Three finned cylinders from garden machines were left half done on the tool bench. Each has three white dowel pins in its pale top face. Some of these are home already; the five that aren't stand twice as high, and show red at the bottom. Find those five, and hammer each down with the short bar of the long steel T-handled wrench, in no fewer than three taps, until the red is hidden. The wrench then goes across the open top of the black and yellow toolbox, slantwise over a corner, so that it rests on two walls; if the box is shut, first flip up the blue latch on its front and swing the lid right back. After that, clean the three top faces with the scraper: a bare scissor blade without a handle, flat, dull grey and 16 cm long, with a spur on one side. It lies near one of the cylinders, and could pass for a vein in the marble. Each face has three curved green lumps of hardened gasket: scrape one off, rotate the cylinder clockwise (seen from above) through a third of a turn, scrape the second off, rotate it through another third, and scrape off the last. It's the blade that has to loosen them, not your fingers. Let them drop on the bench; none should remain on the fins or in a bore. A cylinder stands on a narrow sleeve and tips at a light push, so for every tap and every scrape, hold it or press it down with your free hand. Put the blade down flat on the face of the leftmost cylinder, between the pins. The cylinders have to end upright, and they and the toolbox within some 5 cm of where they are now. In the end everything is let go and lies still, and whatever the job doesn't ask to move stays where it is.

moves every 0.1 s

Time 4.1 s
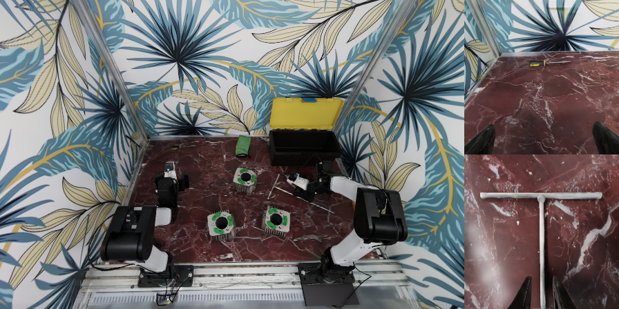C551 R575712365457585529548494588022 L431690380485531594599505515093

R500514503495500500500
R500514501495500500500
R500511500496500500500
R500509500497500500500
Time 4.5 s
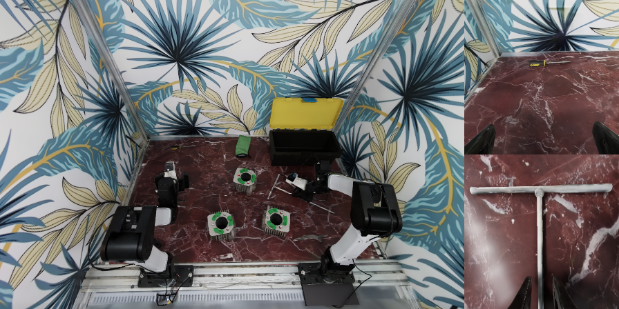C551 R575716365456586526548498588022 L431690380485531594599505515093

R500509499497500500500
R500510499497500500500
R500511499496500500500
R500508500
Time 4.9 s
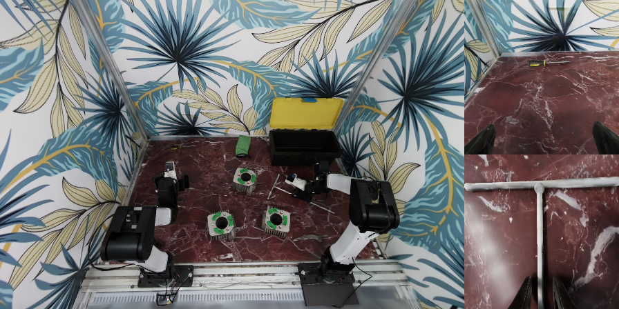C551 R575718365456587523548501588022 L431690380485531594599505515093

R500505500
R500505497
R500505496498500499478
R500505497498500499478
